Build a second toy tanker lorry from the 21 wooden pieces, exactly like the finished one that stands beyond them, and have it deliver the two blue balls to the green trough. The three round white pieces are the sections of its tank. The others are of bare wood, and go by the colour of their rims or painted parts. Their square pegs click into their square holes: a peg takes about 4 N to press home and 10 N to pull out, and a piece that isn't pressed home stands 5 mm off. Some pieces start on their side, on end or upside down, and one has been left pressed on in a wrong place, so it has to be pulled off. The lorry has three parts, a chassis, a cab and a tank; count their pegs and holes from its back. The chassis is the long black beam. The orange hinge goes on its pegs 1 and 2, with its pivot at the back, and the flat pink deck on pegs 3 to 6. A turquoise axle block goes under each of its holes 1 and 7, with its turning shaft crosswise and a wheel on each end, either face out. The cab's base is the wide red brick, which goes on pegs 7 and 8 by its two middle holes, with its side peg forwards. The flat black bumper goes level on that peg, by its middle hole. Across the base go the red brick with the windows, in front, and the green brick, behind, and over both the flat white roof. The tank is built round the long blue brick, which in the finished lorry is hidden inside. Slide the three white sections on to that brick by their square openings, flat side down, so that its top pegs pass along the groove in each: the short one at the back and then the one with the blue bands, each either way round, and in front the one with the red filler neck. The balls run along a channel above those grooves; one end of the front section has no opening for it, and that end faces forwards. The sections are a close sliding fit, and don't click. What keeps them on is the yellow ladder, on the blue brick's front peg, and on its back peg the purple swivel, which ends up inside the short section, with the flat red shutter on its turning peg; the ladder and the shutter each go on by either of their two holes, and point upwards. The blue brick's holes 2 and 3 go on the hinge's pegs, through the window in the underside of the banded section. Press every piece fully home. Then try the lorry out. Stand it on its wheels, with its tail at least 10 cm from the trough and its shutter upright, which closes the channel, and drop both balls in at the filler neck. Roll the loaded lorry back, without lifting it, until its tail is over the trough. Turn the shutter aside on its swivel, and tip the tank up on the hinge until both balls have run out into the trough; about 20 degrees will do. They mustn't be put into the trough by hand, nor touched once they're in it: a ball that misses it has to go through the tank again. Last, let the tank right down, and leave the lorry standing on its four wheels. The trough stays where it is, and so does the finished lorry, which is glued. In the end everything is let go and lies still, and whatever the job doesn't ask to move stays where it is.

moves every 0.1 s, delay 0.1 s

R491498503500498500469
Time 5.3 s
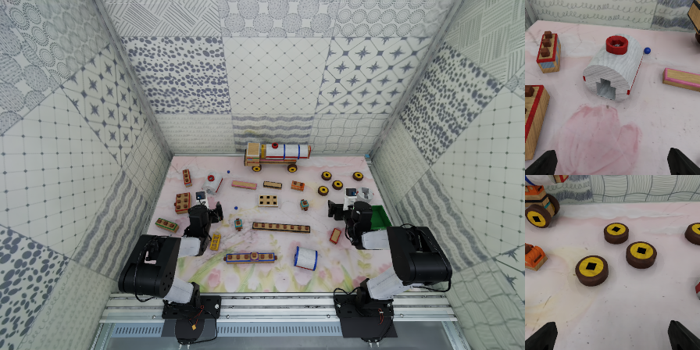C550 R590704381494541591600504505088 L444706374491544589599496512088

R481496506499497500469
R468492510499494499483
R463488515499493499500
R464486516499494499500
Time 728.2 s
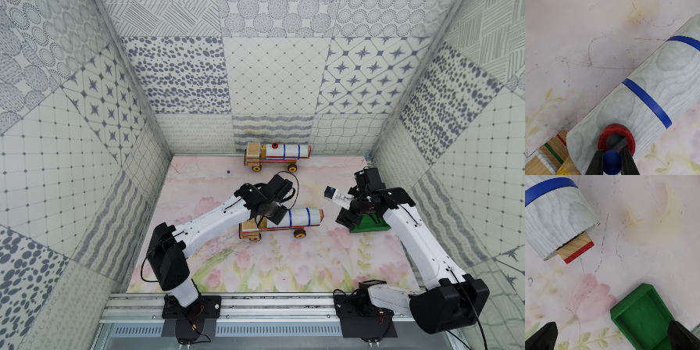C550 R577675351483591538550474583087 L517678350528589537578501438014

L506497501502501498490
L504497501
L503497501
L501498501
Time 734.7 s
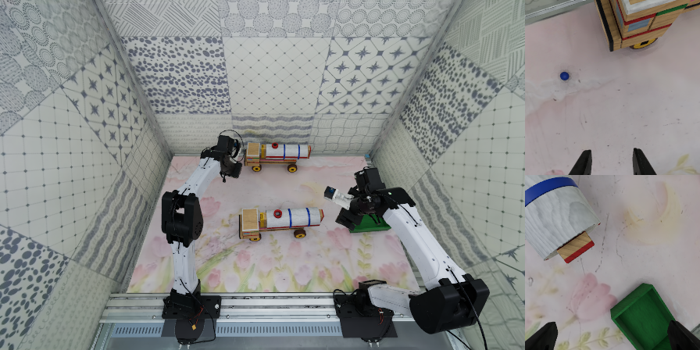C550 R577675350483591538550474583087 L471691409515587547595500469033

L487523532
L487525531500497500500
L488527530500497500500
L487530534500497500500
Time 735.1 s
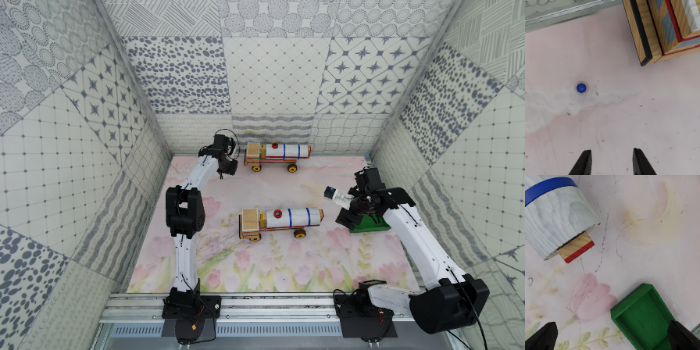C550 R577675350483591538550474583087 L465696417513587548596500473033

L488529527499497500500
L489532524499497500500
L492530521499497500500
L494529522500497499500
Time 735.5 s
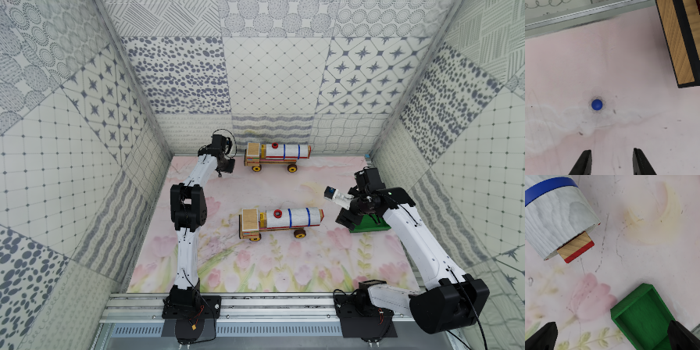C550 R577675350483591538550474583087 L461703425511587548597500477033

L494528520500497500500
L495526517499497500500
L497519513
L498518510
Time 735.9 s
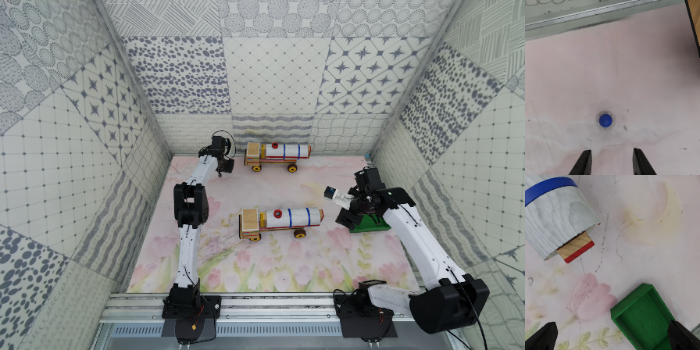C550 R577675350483591538550474583087 L459709430510587548598501479033

L498519506499497500500
L498521506499497500500
L498523507499497500500
L498525507498497500500
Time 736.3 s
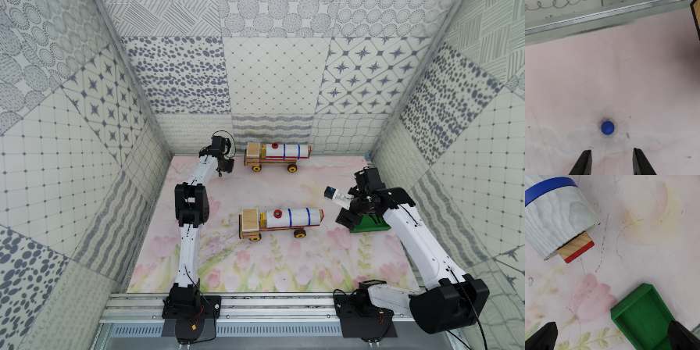C550 R577675350483591538550474583087 L458710431510587549598501479033

L497527507498497500500
L498523507498497499500
L498517506499497499500
L499512506
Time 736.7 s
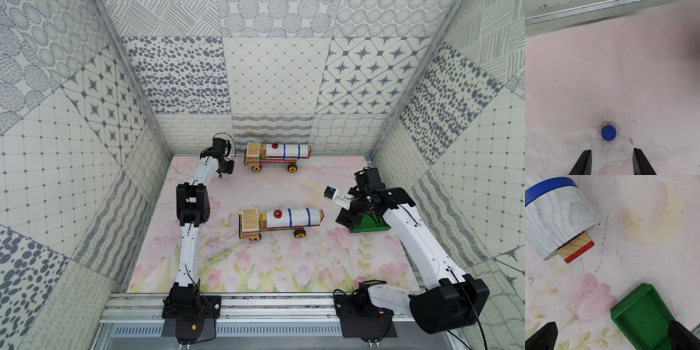C550 R577675350483591538550474583087 L458714432510588547598500480033

L499511505
L500511505
L500511505
L500510504
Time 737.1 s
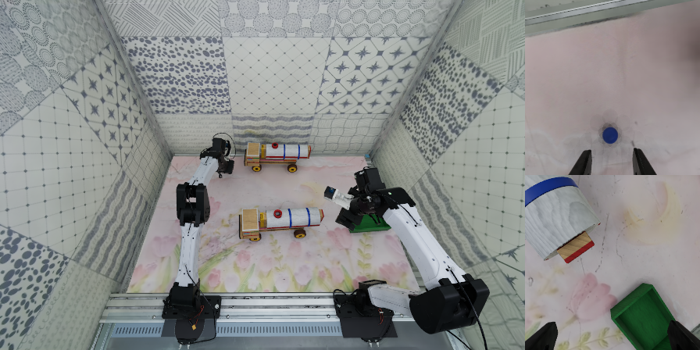C550 R577675350483591538550474583087 L458714432510587548598500481033

L500508502
L500504501
L500499502
L500498501
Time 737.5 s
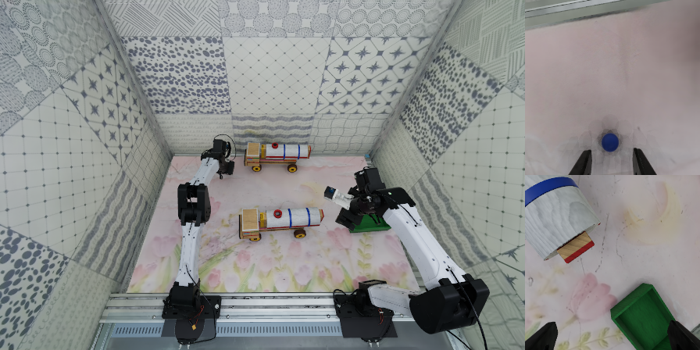C550 R577675350483591538550474583087 L458717433509588547598499482033

hold
hold
L500502499
L500502499
L500502499
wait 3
L500506499500502501500
L500509500499503501500
L500512500499504500500
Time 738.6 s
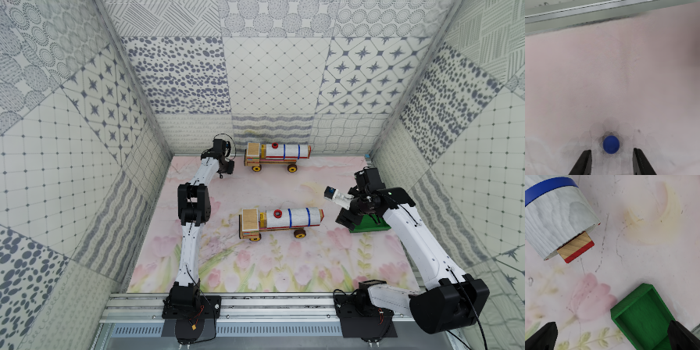C550 R577675350483591538550474583087 L458716433509587548598499482033

L500512500499504500500
L499510502500503500500
L501508503
L502508503
